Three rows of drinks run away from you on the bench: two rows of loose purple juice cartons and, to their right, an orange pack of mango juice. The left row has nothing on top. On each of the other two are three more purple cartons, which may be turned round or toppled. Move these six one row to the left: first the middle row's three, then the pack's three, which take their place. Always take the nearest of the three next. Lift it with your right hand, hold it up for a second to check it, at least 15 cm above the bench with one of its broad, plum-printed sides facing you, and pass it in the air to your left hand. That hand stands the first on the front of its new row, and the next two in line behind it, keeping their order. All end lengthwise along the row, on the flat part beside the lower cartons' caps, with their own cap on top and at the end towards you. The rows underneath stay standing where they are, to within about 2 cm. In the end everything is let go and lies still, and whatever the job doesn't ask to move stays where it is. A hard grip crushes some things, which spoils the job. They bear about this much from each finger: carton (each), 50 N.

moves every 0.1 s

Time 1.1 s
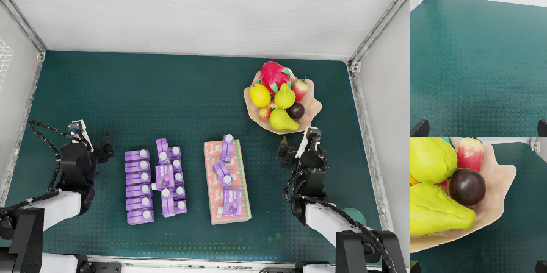C566 R575709338517543589598500481092 L413710344483545588598498520092

R500499491498500500494
R501499483496500500494
R497492471496501499488
R492486464496502499488
R491488467496503499488
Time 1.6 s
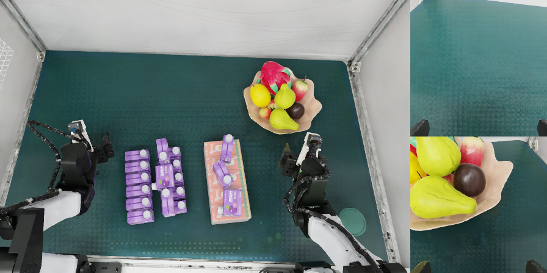C566 R572704331516544589598500483075 L413710344483545588598498520092

R487491469497504499488
R485494469496505498488
R483493468497505498489
R483487469499505498494
R484486470500506498500
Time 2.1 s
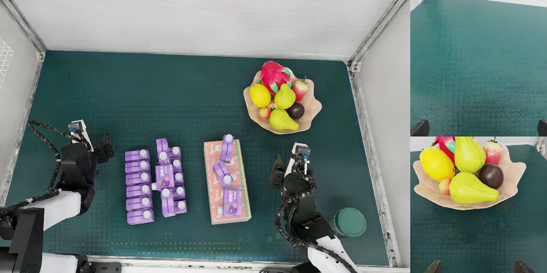C566 R561698320513543589599499486057 L413710344483545588598498520092

R483485472500506497500
R483481474501506498500
R483474477504506499500
R482470478505506500500
R492476485505507500500
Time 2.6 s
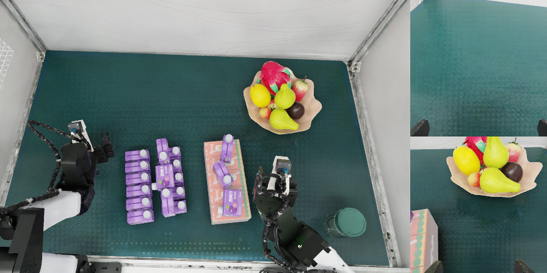C566 R547692310508543590600498492057 L413710344483545588598498520092

R492479485505507500500
R488480483505506500500
R478476479506502501500
R485478485506504501500
R488482485506504501500
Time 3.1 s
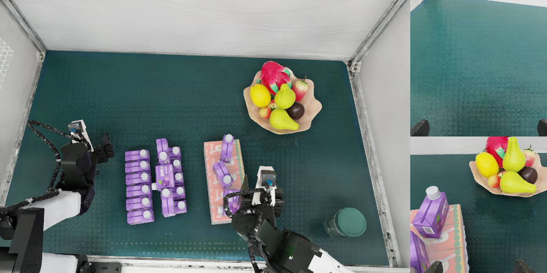C566 R536688304504540592600500496057 L413710344483545588598498520092

R485484483506503501500
R475483479506500502500
R482483485506502502500
R483486486506502502500
R482488484507500501500
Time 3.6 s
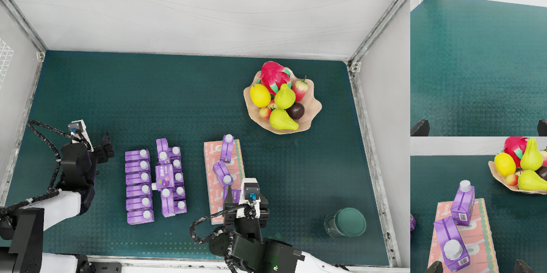C566 R524686296496538592600502503057 L413710344483545588598498520092

R473489480507497501500
R480488485507499502500
R480489485508499502500
R478491483508498501500
R471494479508495500500
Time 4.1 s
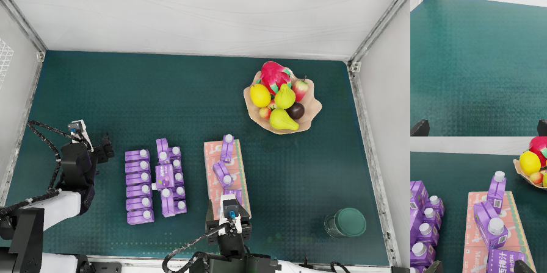C566 R512687288486536592599501514057 L413710344483545588598498520092

R478492485508497500500
R478492486508497503500
R474492484508497505500
R467493479508495506500
R473492484508497506500
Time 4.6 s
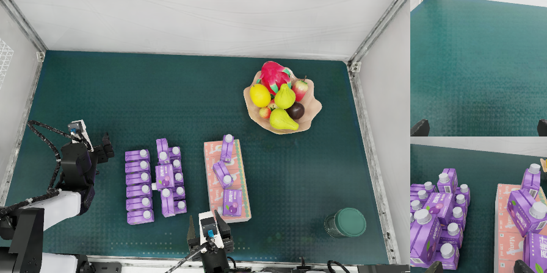C566 R500691280476533591597500526057 L413710344483545588598498520092

R473491484508496506500
R471492483508496505500
R466495478509494503500
R473493483508496502500
R477494487508497503500
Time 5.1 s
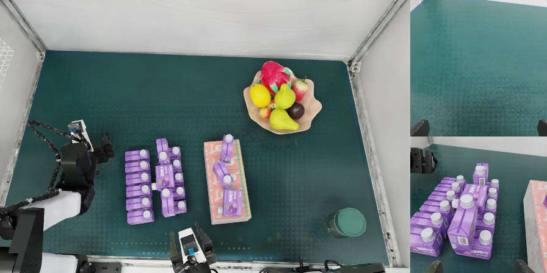C566 R489694273466530589593501536057 L413710344483545588598498520092

R480494490507499503500
R481497490507499502500
R483498490507499502500
R487495493506500502500
R492495498506502502500
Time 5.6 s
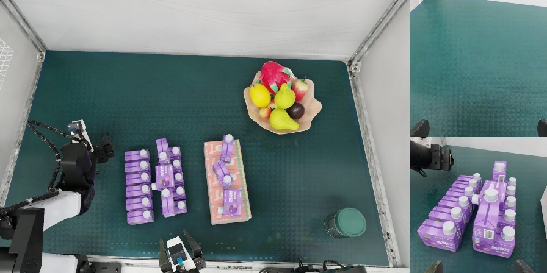C566 R482698269460527588591501541057 L413710344483545588598498520092

R496496503505504501500
R499497505505504500500
R500497507505505499500
R501498507505505499500
R502499508505506499500
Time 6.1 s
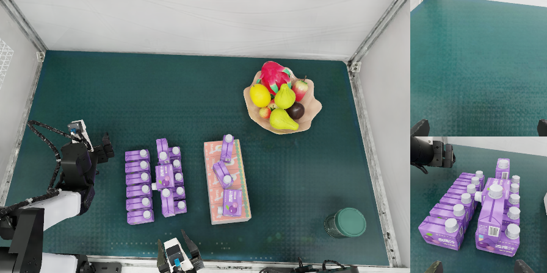C566 R480700269460527588591499541057 L413710344483545588598498520092

R502497508505506499500
R502494508505505500500
R502492506505505501500
R502491506505505501500
R503492506505505500500
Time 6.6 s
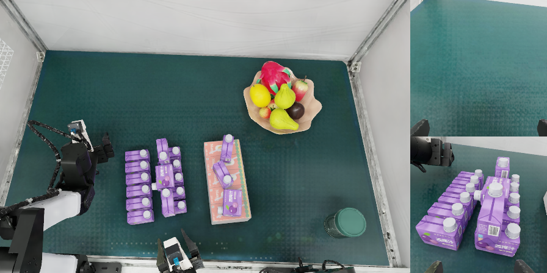C566 R480701269461526588591499541057 L413710344483545588598498520092

R503492506505505500500
R503493505504504500500
R502495503503503499500
R502498502
hold
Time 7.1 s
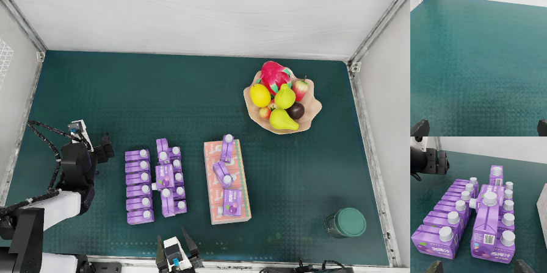C566 R481698271465523591593498537057 L413710344483545588598498520092

R501502501
R501502500
hold
hold
hold
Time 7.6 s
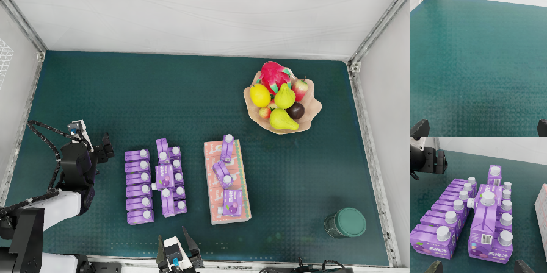C566 R481699271465523591593496536057 L413710344483545588598498520092

hold
R497502505499501501500
R494503512499503501500
R490507524499508502500
R485509533499511503500
R487507525499508503500
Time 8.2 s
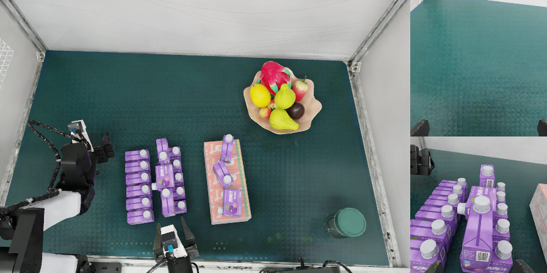C566 R479702279475523594596495527057 L413710344483545588598498520092

R490509522499506503500
R492510520499506503500
R492510518499505503500
R493509517499505502500
R495504508499502503494
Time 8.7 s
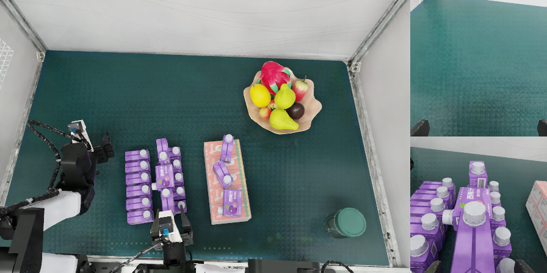C566 R478706287484523596598494518056 L413710344483545588598498520092

R494501502499500503494
R496499499500499503488
R496499499500499503488
R497499499499499503488
R498500499499499502488
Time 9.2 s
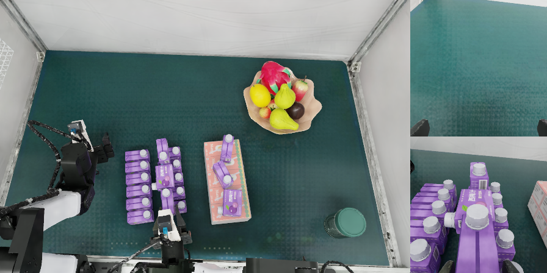C566 R478706288484523596598496518035 L413710344483545588598498520092

R498501499499499501488
R498501499499499501488
R499501499499499501488
R499501499499499501488
R499501499499499501494
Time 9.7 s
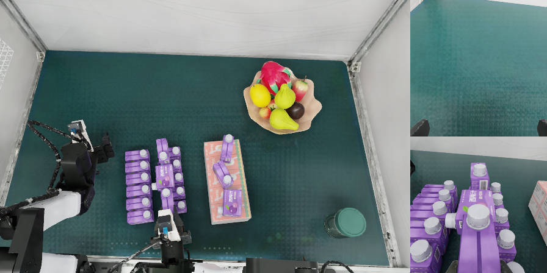C566 R477706288483522596598497518029 L413710344483545588598498520092

R499502500499500500494
R502495497500500498494 L506500498498505500494
R504489495500500496504 L512500496496510499494
R502474495498496496500 L520495493495516499488
R501460494497492496500 L525488492495520499488
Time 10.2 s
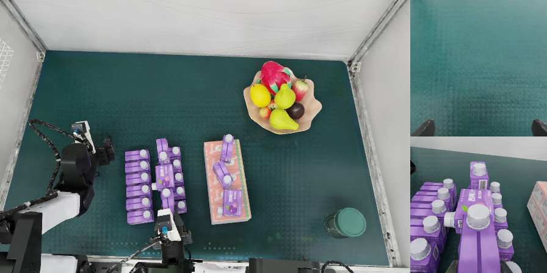C566 R478704288483525595598494519029 L418710342493549587599497510080

R499459494497492498500 L521488493497517500490
R496462501495486498500 L523486493496520500495
R495473508493481496500 L525484492496523499500
R497478513491476496500 L528475492497527499500
R499477518491474498500 L530469494499529498500
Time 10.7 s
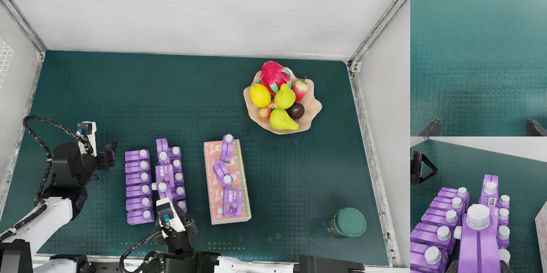C566 R479694290467535588593494537029 L426705339515552584599494486072

R497477516490471499500 L532469493498530498500
R494479513489469500500 L532473491497530498500
R493479510489468500500 L532474488497531498500
R495481507489467499500 L531474487497531498500
R496481505488466499500 L531473486497531498500
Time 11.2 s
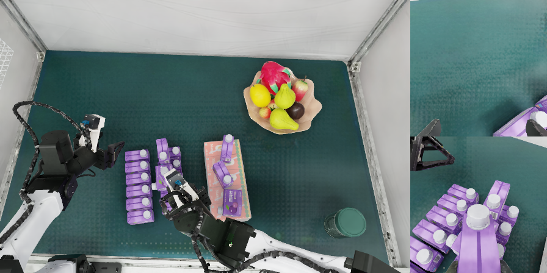C566 R482690300446550568578500562029 L436695336543554572588490454072

R494477504488466500500 L531471485498531498500
R492468504489465503500 L531473484497531498500
R491462503489465505500 L530477483496530497500
R493463503489464505500 L529480482495530497500
R494468503489464503500 L529480480494530496500
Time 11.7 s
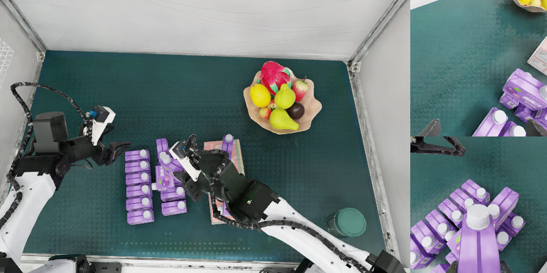C566 R485683309430559539556513582029 L446685334565555552568488428072

R496475502488465502500 L530478479495531496500
R499478499487466501500 L531477478495531496500
R501476499487467502500 L533476475494532495500
R502473500487468502500 L533475473493532495500
R502473501489472503500 L532475473493530495500
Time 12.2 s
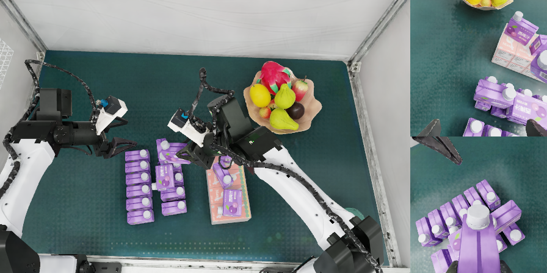C566 R486677320424564507529524592029 L455676331579556525540484410072

R502476499490476504500 L529476473493527495500
R503481492491481504500 L524480474493522494500
R501484490493485504500 L520482477493518494500
R499484491495489505500 L517484481493515495500
R498483494496492505500 L516484484494514495500
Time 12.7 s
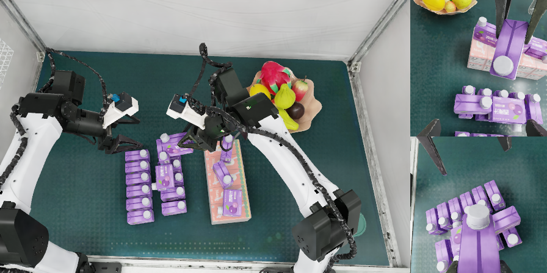C566 R486674324424565492515529595029 L462671328582556505518482403072

R498484496497494506500 L515485486495512495500
R498485496497495506500 L512487485495509495500
R498487494497496506500 L511488487495507495500
R497487493497496506500 L511487491496506494500
R497486492497496506500 L512487494496506494500
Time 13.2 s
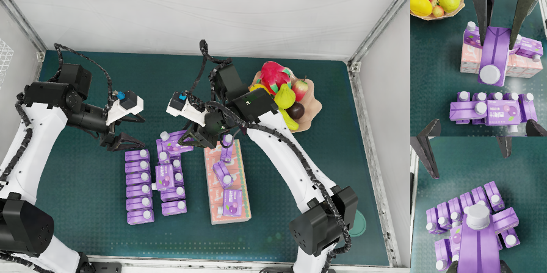C566 R486673325424565491513529595029 L464668328583556498510482402072

R498486492497496506500 L511488494496506494500
R497486493497496506500 L509490492496505495500
R497487493497496506500 L508491491496504495500
R497488494498497505500 L507491490496503495500
R499492495498498504500 L506491491496502495500
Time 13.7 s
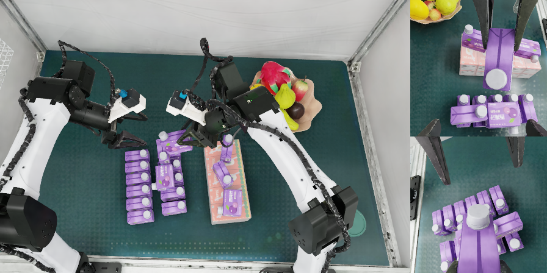C566 R486671324422562488510531595029 L465668328583556496507482402072

R499495496498499502500 L506492492496502495500
R500497498 L506492492495502495500
R500498499 L505493493496502496500
L504495495497501497500
L502498496
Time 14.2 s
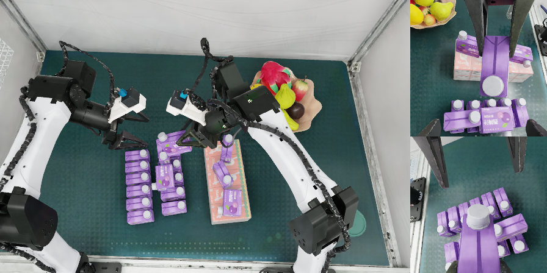C566 R485670323421560486509532594029 L467665326585553493504479402072

L501499498
hold
hold
hold
R501501501503499501506 L501502500501501498500
R501502501505497501500 L502502499501501496500
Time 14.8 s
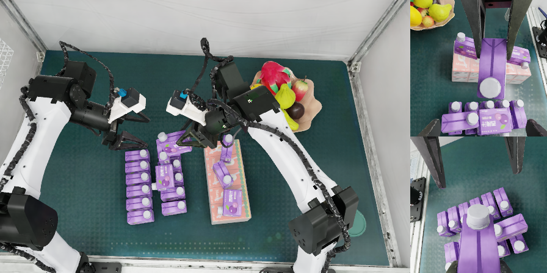C566 R485670323421560487508532594029 L467665326585551492504478402072

R502505500508495502500 L505505498501501493500
R503508499509493503500 L506509496502502491500
R503509497507494502500 L513513497503501490500
R503504496506495502500 L518512498505501490500
R502499496505496502500 L516506500506501493500
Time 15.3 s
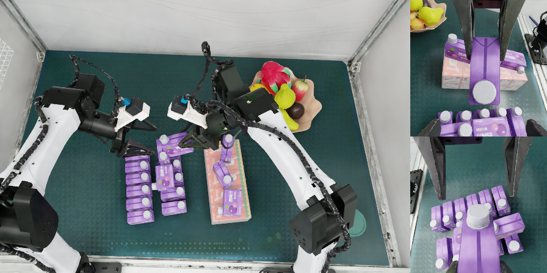C566 R486673323422561486503526596029 L471672323589543488499474403072

R502498496504498502500 L517497501506500495500
R502497496503498502500 L516493502505498497500
R502496496502499502500 L516495500503498498500
R501494497502499502500 L512494500502498498500
R501494497 L509495502502498499495
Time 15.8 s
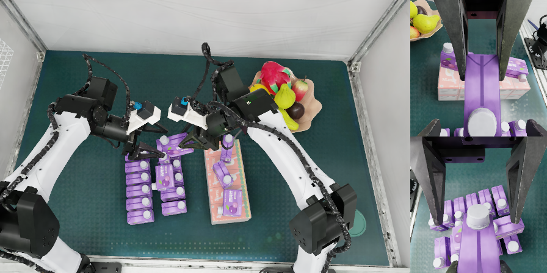C566 R486674323422561486501525597029 L477673323591540487498475403071

R501494497 L507496500502498499495
R501495497 L507496499502498499492
R501497498 L506495498503499499494
L506495498503499499491
L506495497503499500491
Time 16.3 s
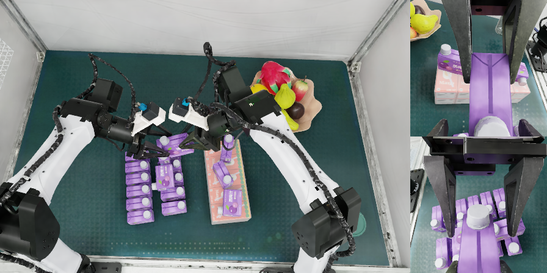C566 R487672322421560486500523597029 L480674322591540487498474403060

R500502501 L505495497503499500491
L502494499503499500491
L500494501503499500491
L499495501503499500491
L499495501503499500491
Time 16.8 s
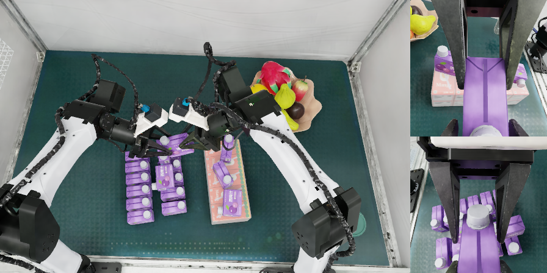C566 R487672322421560486500523597029 L481674321591540486497474404041

L499495501503498500491
L499495501503499500491
L499496500502499500491
L499499501501499501491
R500502501 L499500501501499501491
